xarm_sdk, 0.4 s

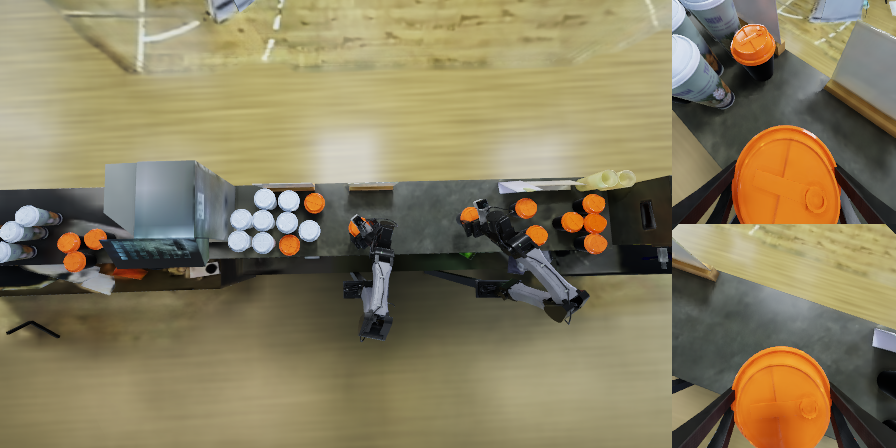R 316 -119 190, 48 19 -85, 36 -93 0, 87. L 280 348 139, 48 43 -76, 66 -76 -1, 87. Camera 197 450 1398, 8 0 -100, 0 -100 0
right.set_servo_cartesian([315.6, -118.9, 189.5, -179.8, -31.4, 21.1])
right.set_gripper_position(806)
left.set_servo_cartesian([279.8, 348.2, 138.7, -178.9, -40.5, 40.2])
left.set_gripper_position(805)

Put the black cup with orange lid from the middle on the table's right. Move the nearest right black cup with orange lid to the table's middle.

right.set_servo_cartesian([308.1, -250.6, 209.4, -180.3, -28.9, 5.3])
right.set_gripper_position(786)
left.set_servo_cartesian([285.4, 239.7, 151.3, -178.7, -40.9, 25.3])
left.set_gripper_position(791)
